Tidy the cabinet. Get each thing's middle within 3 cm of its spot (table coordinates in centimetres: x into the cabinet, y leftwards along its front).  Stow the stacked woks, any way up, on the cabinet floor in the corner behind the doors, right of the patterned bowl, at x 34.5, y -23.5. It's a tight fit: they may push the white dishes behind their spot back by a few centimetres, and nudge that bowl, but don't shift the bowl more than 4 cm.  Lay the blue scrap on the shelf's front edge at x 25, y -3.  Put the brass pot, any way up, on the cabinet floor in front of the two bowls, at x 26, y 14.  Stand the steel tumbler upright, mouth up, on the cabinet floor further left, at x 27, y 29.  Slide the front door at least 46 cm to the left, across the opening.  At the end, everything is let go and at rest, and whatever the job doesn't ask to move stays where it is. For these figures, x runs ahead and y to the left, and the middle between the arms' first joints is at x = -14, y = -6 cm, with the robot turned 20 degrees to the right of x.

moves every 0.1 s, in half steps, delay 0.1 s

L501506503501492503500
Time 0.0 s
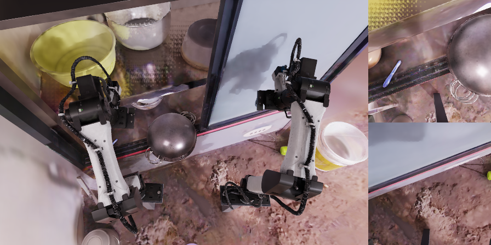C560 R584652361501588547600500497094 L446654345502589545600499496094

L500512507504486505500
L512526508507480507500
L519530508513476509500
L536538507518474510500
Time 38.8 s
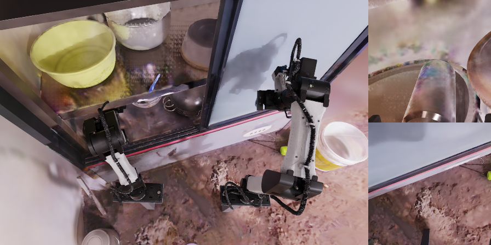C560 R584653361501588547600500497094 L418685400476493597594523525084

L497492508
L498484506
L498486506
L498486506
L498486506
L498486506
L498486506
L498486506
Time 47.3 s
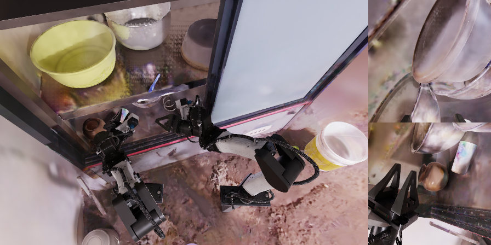C560 R477683358408521532530593523078 L444680368518506598574565483033

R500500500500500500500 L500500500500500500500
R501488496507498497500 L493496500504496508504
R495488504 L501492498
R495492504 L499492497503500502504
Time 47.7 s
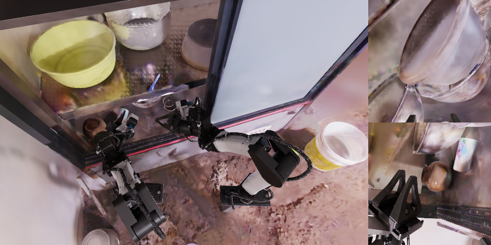C560 R478684358408523532531592522078 L444681368518507598574564482024

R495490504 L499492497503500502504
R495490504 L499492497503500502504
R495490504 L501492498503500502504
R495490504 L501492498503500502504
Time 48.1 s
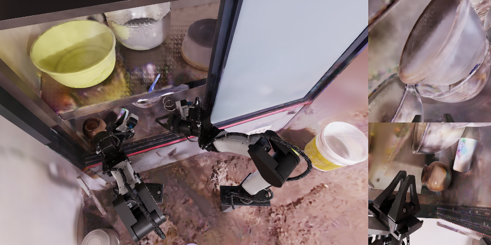C560 R478684358408523532531592522078 L444681368518507598574564482016

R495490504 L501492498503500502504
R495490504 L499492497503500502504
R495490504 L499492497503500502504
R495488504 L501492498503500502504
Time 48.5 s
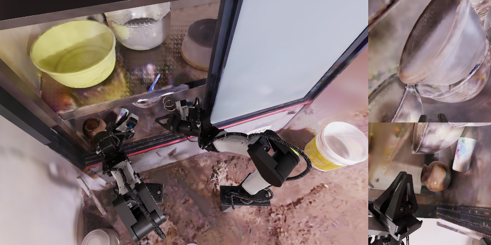C560 R478684358408523532531593521078 L444681368518507598574564482007

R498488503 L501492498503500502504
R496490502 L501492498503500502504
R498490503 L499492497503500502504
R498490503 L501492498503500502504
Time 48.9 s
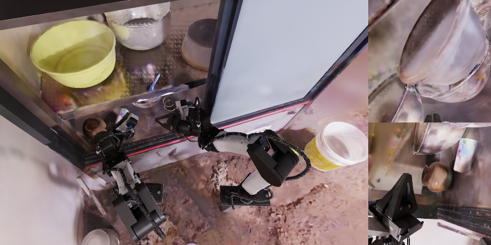C560 R478684358408523532531593522078 L444681368518507598574564482000

R498490503 L501492498
R497490501 L501494498
R497490501 L500498500502500501500
R496490502 L500500500
R498490503
R498490503 L500496500
R498490503 L500496500
R497490501 L501496498
R497490501 L501496498
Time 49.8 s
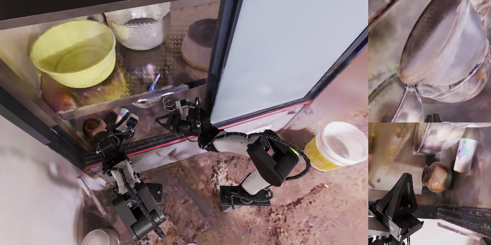C560 R478684358408523532530593522078 L444681369518507598574564482000

R496490502 L501496498
R498492503
R498492503
R498492503
R497490501
R497492501
R497492501
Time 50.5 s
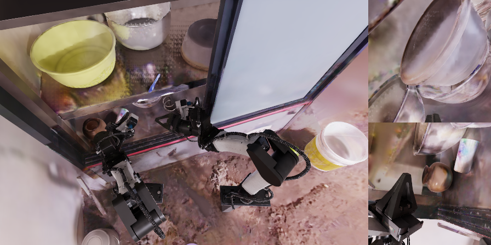C560 R478684358408523532530593522078 L444680369518506598574565482000

R499492502 L501504498
R499492502 L501504498
R499492502 L501506498
R497492501 L493524500490494491514
R499492502 L486540500481488482508
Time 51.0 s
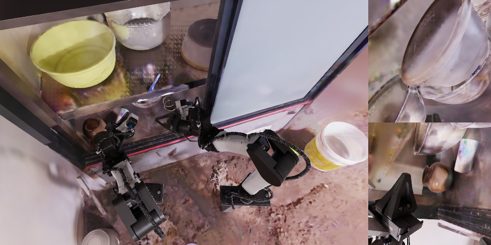C560 R478684358408522532530593522078 L444680369518505598574565483004

R499492502 L477568499470482473516
R499492502 L473594497459476465510
R497492501 L466604496451470458527
R497492501 L460612495448464453521
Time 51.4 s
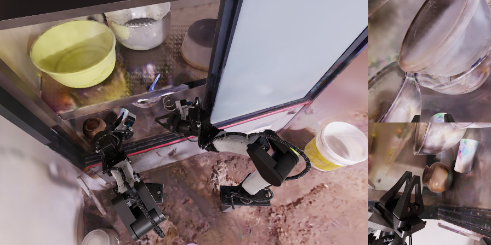C560 R478684359408522532530593522078 L440687369510515598582555484029

R499494502 L457610493446460451531
R499494502 L455604491446458451520
R499494502 L460584492451460458510
R499494502 L463564494459464465500
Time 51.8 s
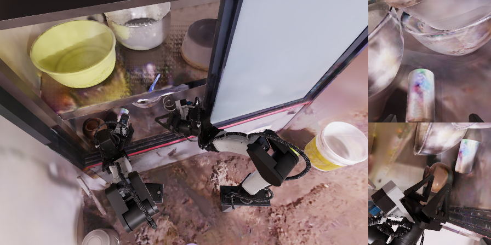C560 R478684359408522532530593522078 L434703368497540592595530490059

R499494502 L472550495466468472500
R498496499 L477546494470474477500
L483538493475478480500
L484530494480482484500
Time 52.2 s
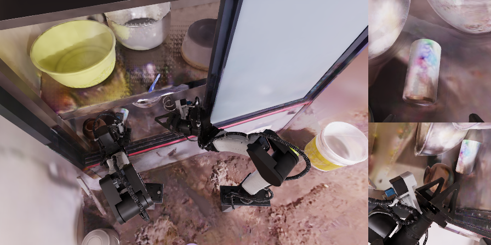C560 R478683359408522532530593522078 L430710368490553584598518500059

L489522498482486488500
L494516498485490490500
L496512499488494492500
L498510499490496493500
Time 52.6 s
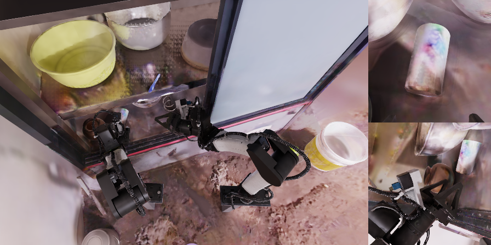C560 R478683359408522532530593523078 L428712368487558581599514505059

L500508500492498494500
L500504500493500496500
L502500501497502498500
L504498501
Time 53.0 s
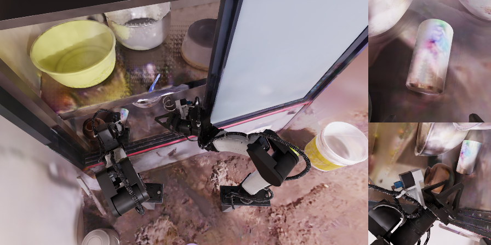C560 R478683359408521532530593523078 L428713368487559580599513506059

hold
hold
hold
hold
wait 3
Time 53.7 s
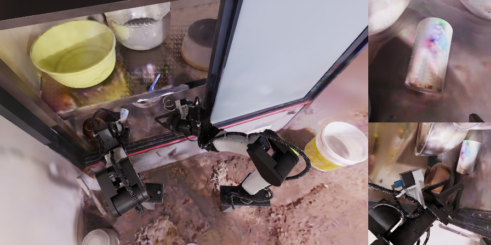C560 R478683359408521532530593523078 L428713368488560579599513506059

hold
hold
L499496502
L499496502
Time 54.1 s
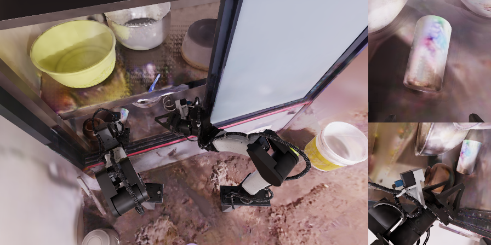C560 R477683359408521532530593523078 L428713368488561579599512505059

L501496503
L498488513511506505500
L495480525519512508500
L490484537525516510505
L486492542526518508505
L480500544524514507500
L478500548523512508500
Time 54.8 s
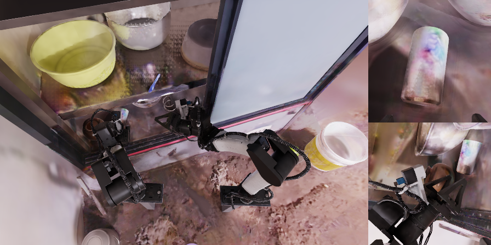C560 R477683359408521532530593523078 L427715372494556583599511500063

L482500548517508507500
L484500549516504506500
L483496547513500506500
L483504539508496506500
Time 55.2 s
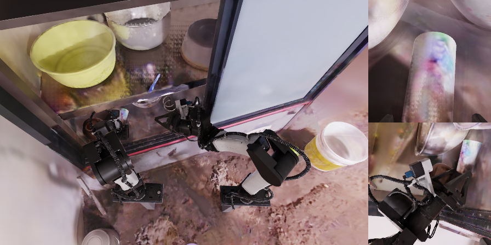C560 R477683359408521532530593523078 L425718378496554584599511498063

L487504534507496504500
L486504532505494503500
L488504528505494503500
L490504525503496502500
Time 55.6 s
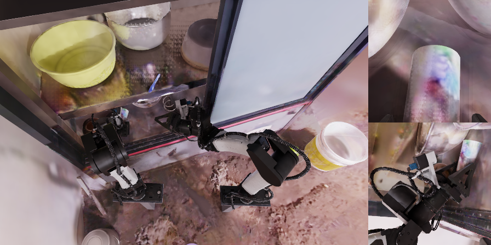C560 R477683359408521532530593523078 L425719383496553584599512497063

L489504517
L489502509503496502500
L493512496500496500500
L498520489495496497500
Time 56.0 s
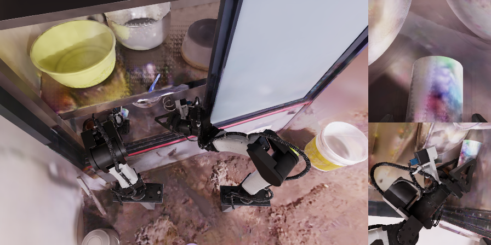C560 R477683359408521532530593523078 L425719384496553585599512497063

L498520489495496497500
L498520489495496497500
L498520489495496497500
L498520489495496497500
L498518489495496497500
L499516490
L500510493
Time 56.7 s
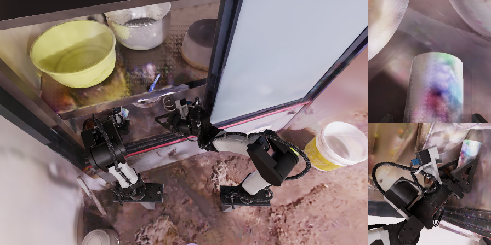C560 R477683359408521532529593523078 L425720384496554584599511497063

L500510493
L500510493
L501510491
L502510494
L502510494
L500510493
L500508493
L500508493
L500508493
L500508493
L502508494
L502508494
L502508494
L500508493500498500491
L500508493500498500491
L500506493500498500482
L499500497502500501482
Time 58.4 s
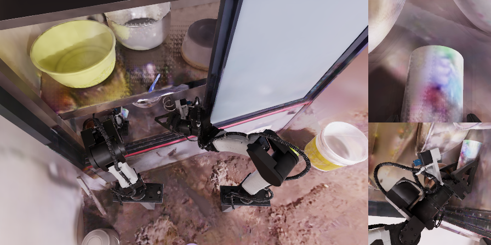C560 R477683359408521532529593523078 L425721383496555583599510498049

L498498499502500501482
L500498500502500501482
L500498500502500501491
L500498500502500501491
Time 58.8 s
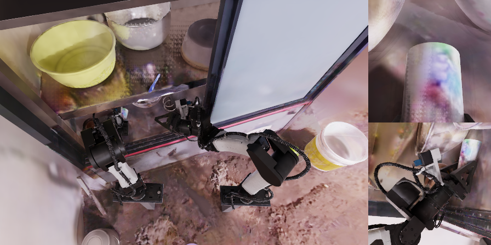C560 R477683359408521532529593523078 L425721383496555583599510498046

L498498499502500501491
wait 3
L508498488497500501490
L516498480492498497490
L537484467492504494490
L555470458491508492490
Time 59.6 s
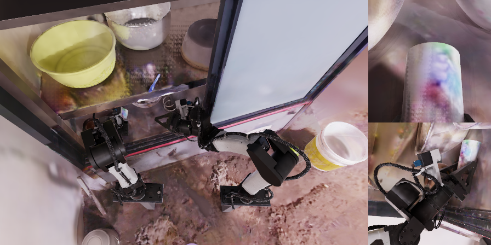C560 R478683359408522532530593523078 L426721381496557582600509499046

L587452450499528490490
L606442446508542488490
L617444437513554485490
L625446432517562482490
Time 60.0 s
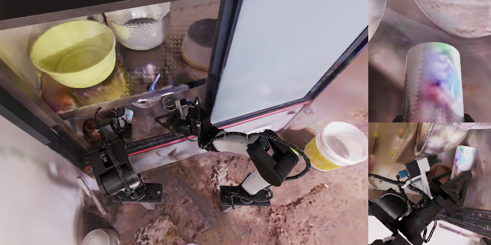C560 R478683359408522532530593523078 L437711374507553585599507487046

L624444431519564479490
L621442432522564478490
L607432442522560481490
L594424450524554482490
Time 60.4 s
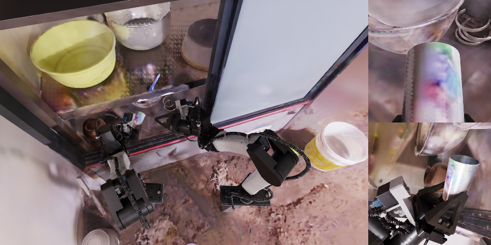C560 R478683359408522532530593523078 L452701366533541585592504462046

L576428459520546485490
L560428468518538488490
L547434476516532491490
L539438481516526494490
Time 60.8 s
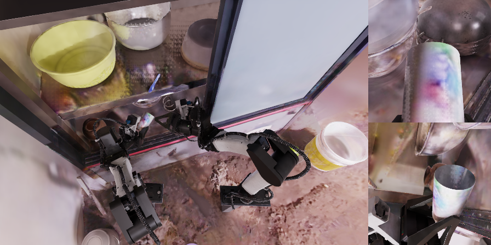C560 R478683359408522532530593523078 L460694362549532581585502447046

L530448484514522497490
L524454485513518499490
L518460491512514501490
L516466491511512502490
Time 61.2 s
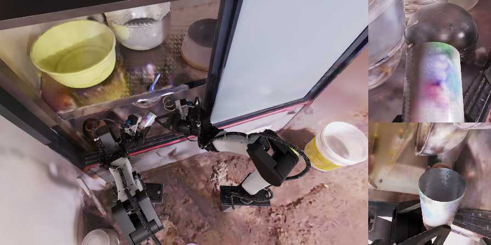C560 R478683359408522532530593523078 L463690361554529579582502443046

L509476497508506503490
L506486499506502502490
L503484499506502502490
L503484499506502502490
L503484499508502503490
L503484499508502503490
L503484499508502503490
L503484499508502503490
L503484499508502503490
L503484499508502503490
L503484499506502502490
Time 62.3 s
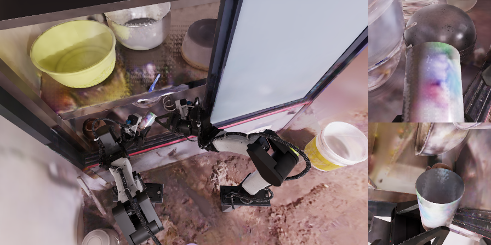C560 R478683359408522532530593523078 L463690360554528579582503443046

L504486498505502503490
L503490499
L503490499
L503492499
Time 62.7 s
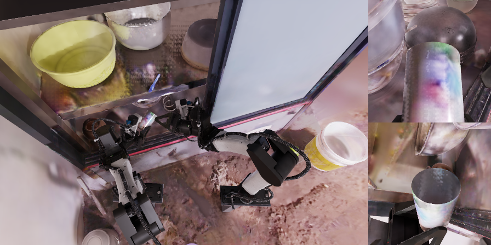C560 R478683359408522532530593523078 L463689360554528579582504443046

L503492499
L503492499
L503492499
L502494501
L502494501
L502494501
L502494501
L502494501
L502494501
L502494501
L500494500
L500494500
L500496500
